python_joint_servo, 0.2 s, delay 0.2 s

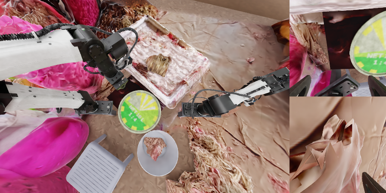R joints -67 180 124 -46 23 51, 103 -723 77, -44 3 -90, -81 42 41, 75. L joints -49 72 52 -68 0 -5, 128 159 451, 1 -2 -100, -70 -71 1, 94. Camera -82 1 896, 27 2 -96, 3 -100 -2
right.servo_j([-1.173, 3.137, 2.160, -0.811, 0.403, 0.888])
right.gripper.move(0.075)
left.servo_j([-0.862, 1.264, 0.910, -1.190, 0.004, -0.084])
left.gripper.move(0.094)

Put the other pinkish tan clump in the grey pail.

right.servo_j([-1.171, 2.951, 1.992, -0.848, 0.394, 0.884])
right.gripper.move(0.064)
